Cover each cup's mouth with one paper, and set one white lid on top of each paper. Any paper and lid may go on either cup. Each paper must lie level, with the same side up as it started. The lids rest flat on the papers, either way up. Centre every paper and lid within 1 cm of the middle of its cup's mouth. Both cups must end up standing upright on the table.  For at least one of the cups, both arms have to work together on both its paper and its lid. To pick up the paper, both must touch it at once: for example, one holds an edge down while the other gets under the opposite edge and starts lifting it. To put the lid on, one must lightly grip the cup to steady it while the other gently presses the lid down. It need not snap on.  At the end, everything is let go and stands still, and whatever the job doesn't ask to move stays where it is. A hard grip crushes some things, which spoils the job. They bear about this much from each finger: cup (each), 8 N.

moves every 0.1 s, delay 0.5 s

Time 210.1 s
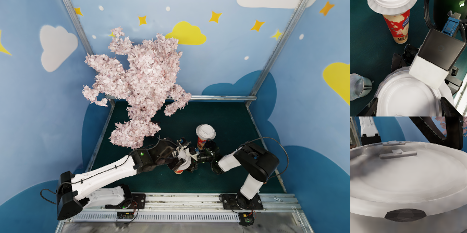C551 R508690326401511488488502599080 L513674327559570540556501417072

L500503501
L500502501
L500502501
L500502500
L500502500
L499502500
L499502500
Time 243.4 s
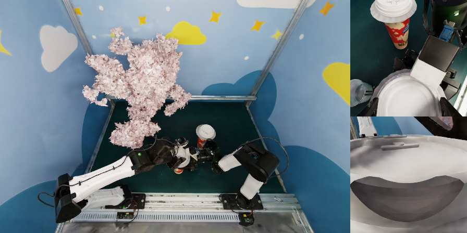C551 R509690327401511489489503599080 L513672329563566541554501416072

L499502499
hold
hold
hold
hold
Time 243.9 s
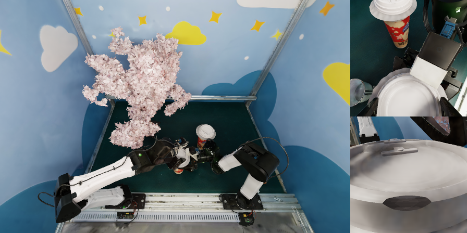C551 R509690327401511489489503599080 L513673328563566541554502416072

hold
L499502499
L499502499
L499502499
L499502499499500501520
L499502499499500501520
L499501499499500501511
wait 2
L501498500
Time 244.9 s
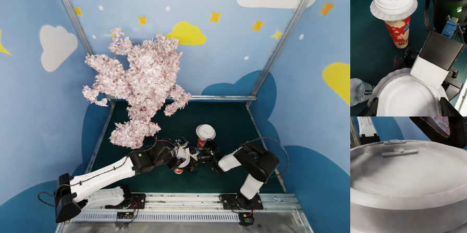C551 R509690327401511489489503599080 L513674328562566542555501416076

L502491500502501497500
L502484501503501496500
L501477500504501494500
L501470500505500492500
L501468501506500492500
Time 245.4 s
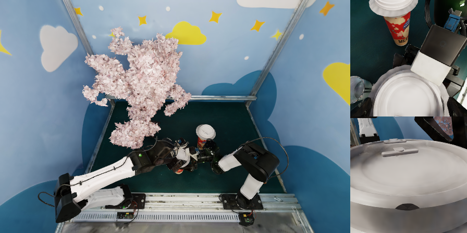C551 R509690327401511489489503599080 L512675328561567541555501416091

L501469501505500492500
L502476501504500494500
L502482501503500495500
L502485501503500496500
L502485502502500496500
L502485502502500496500
L502485502502500496500
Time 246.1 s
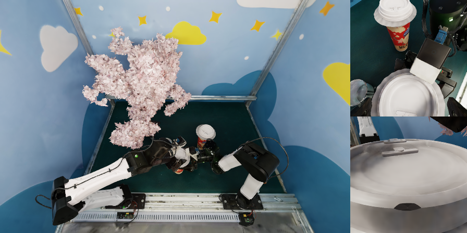C551 R509690327401511489489503599080 L512669328565563543555501416091

L502487502502500497500
L501491501
L501496501
hold
hold
hold
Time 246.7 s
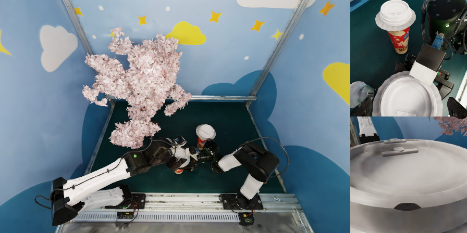C551 R509690327401511489489503599080 L512667328566561544555501416091

L491497494
L482493488
L482488475501507501500
L487487464501513503500
L494496471500512505500
R500497500501500501500 L501503467499515506500
R500493500 L504508463499516507500
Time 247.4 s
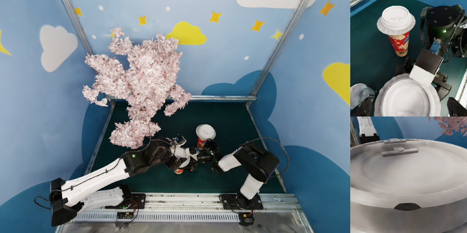C551 R509690327401511489489503599080 L511664327568559545555501416091

R501492500502500502500 L505508463499516506500
R501489500503500502500 L506504461500517505500
R501486500504500503500 L506503461500517504500
R500485499504500503500 L505503464500516504500
R500486500503500502500 L505504462499516504500
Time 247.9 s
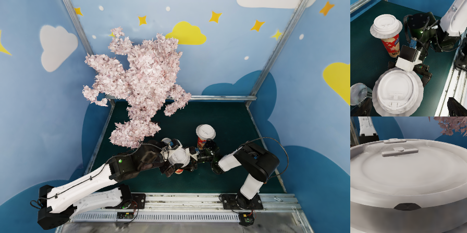C551 R509690327401511489489503599080 L508658317573557537544502410091

R499489500 L505504461499516504500
R499490501501500501500 L505504463499515504500
R496489502501501500500 L505505462499515504500
R493488502500502500500 L505506460499515504500
R492486503 L504506461499515504500
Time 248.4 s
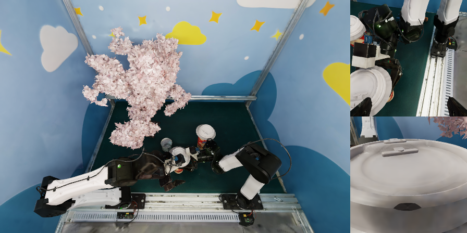C551 R509689327401511489489502599080 L512658301578559520523502403091

R483487504501504501500 L503506464499513503500
R475488506501506502500 L502505467499512503500
R464489509502509502500 L501505477499508503500
R458492513502512502500 L501504489499504502500
R467495514501511502500 L501504498
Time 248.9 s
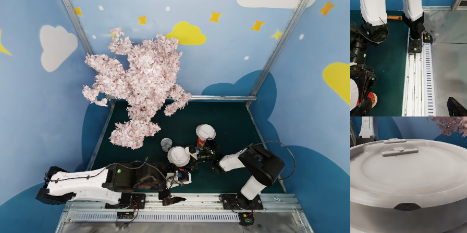C551 R508688327401513490491504599080 L515657286580560503502502400091

R467493517502513502500 L500504499
R464492519502514503500 L500504500
R464491516502513504500 L500504500
R462493516502514503500 L500504500
R462493518502516503500 L500504500
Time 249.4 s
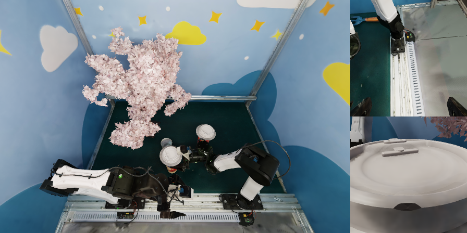C551 R497687327401514495496504600080 L515657273578561490486501401091

R468491517502513503500 L500504500
R470493517501513503500 L500503501
R475497516500513502500 L500503501
R477498514500511502500 L500503501
R478498511500509502500 L499502500
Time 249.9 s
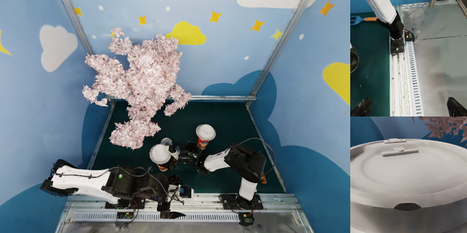C551 R483688331402515509509503600080 L515658273578562489486501401091

R482497510501508502500 L499502500
R484496510501507503500 L499502500
R486497507501505503500 L499502500
R488497506501503503500 L499502500
R489495505501502503500 L499502500
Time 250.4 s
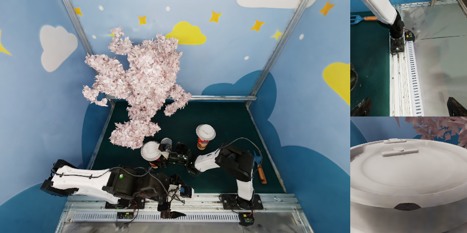C551 R472688335404515522522502598080 L516658273578562489486500401091

R492494503501501503500 L499502500
R494494501501501503500 L499502500
R495494500
R495494500
R496495500
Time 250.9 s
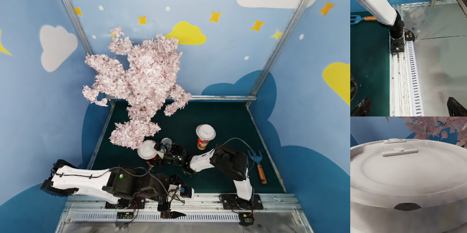C551 R467690338405515528528501596080 L516658273578562489486500401091

R496497500500500503500
R496498500
R497498500501500503500
R497499499
R497500499
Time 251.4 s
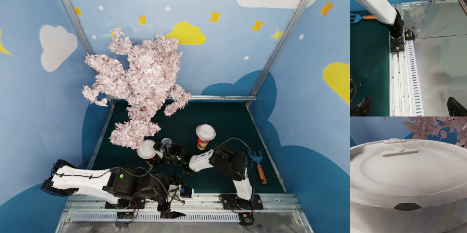C551 R466690338405515529529501596080 L515658273577562490486500401091

R498500499
R498500499
R498500499
R498500499
R498500499
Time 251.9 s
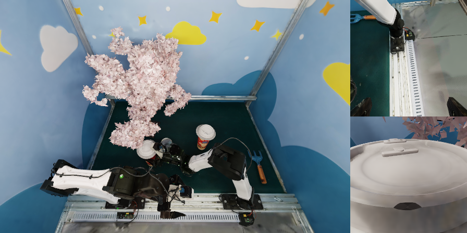C551 R466690339405515529529501596080 L515659273577562490486500401091

hold
hold
hold
hold
hold
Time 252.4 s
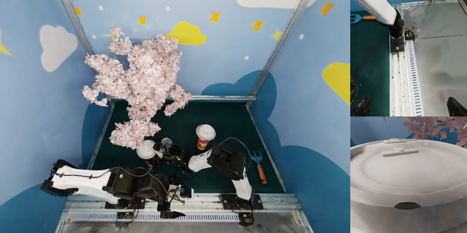C551 R465690339405514529529501596080 L515658273577562489486500401091

R500500500500500500512
R500500500500500500512
R500499500500500500508
R500498500
R500498500
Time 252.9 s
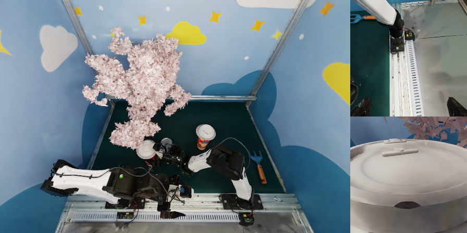C551 R465690339405513529529501596080 L515658273577562489486500401091

R500498501
R506498499
R511497497500500500500
R522497494499500499500
R531495491499500498500
R537486490
R535481491501499501500
R532484494
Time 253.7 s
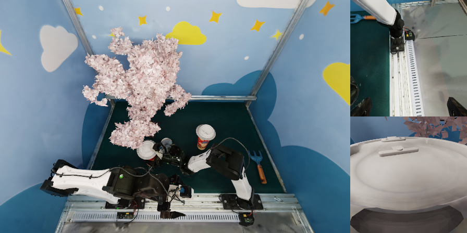C551 R465691338405513529529501596091 L515658273577562489486500401091

R528487496501500501500
R524490496
R520490496502499501500
R518490497
R516490498502499501500
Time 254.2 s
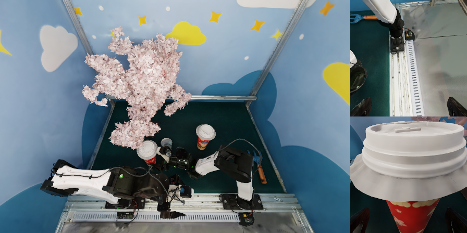C551 R476692334406519528529502596091 L515658273577562489486500401091

R515490498
R514490498
R515492498
R514494498501500500500
R511493499
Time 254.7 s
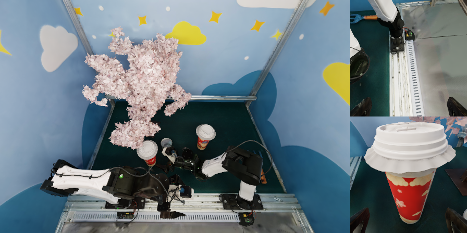C551 R482692332406520528530503596091 L515658273577562489486500401091

R508493500
R507495501
R507497501
R507497501
R506497500
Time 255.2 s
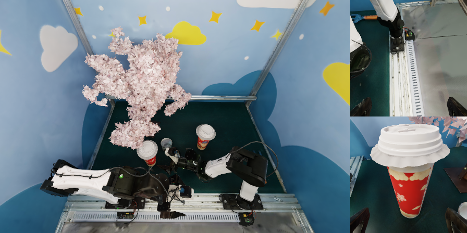C551 R486691331406520528529503596091 L515658273577562489486500401091

R503498500
hold
hold
hold
hold
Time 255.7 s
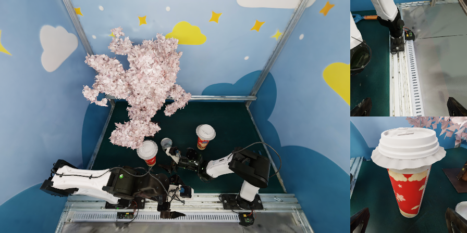C551 R487689331406519529530503595091 L515658273577562489486500401091

hold
hold
hold
hold
hold
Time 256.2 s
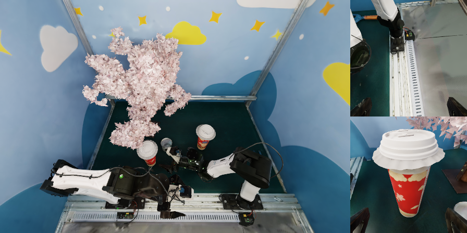C551 R488689331406519528529502596091 L515658273577562489486500401091

hold
hold
hold
hold
hold
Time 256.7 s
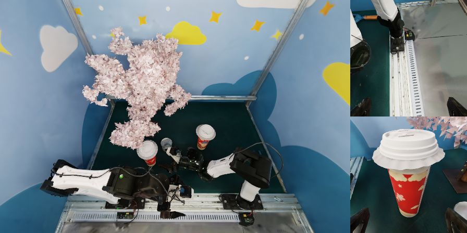C551 R488689331406519528529502596091 L515658273577562489486500401091

done
